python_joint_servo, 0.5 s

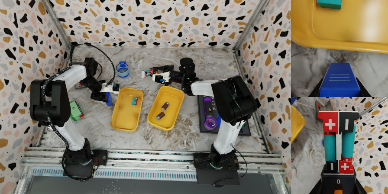R joints 22 109 56 34 -39 -68, 416 -20 147, 44 86 -26, 61 -7 79, 44. L joints -3 101 67 -57 20 89, 302 237 71, -2 -34 -94, -100 3 2, 44. Camera -136 0 842, 50 3 -87, 3 -100 -2
right.servo_j([0.387, 1.905, 0.971, 0.589, -0.686, -1.183])
right.gripper.move(0.044)
left.servo_j([-0.044, 1.760, 1.177, -1.001, 0.341, 1.560])
left.gripper.move(0.044)

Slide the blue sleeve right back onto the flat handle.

right.servo_j([0.381, 1.916, 0.989, 0.574, -0.694, -1.163])
right.gripper.move(0.030)
left.servo_j([-0.127, 1.416, 1.097, -0.718, 0.646, 1.571])
left.gripper.move(0.030)
